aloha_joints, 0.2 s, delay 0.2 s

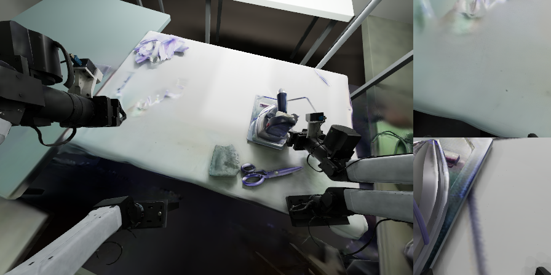R joints -7 85 3 44 -7 -5, 285 -323 13, 80 3 -61, 3 -100 -1, 77. L joints 6 67 67 -67 2 5, 258 329 214, 41 0 -91, 1 -100 0, 70. Camera 38 78 562, 39 -3 -92, -4 -100 2
[0.100, 1.162, 1.170, -1.163, 0.039, 0.083, 0.74, -0.119, 1.480, 0.059, 0.767, -0.121, -0.087, 0.82]

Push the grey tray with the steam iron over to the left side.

[0.100, 1.162, 1.170, -1.163, 0.039, 0.083, 0.74, -0.105, 1.474, 0.058, 0.758, -0.114, -0.076, 0.84]
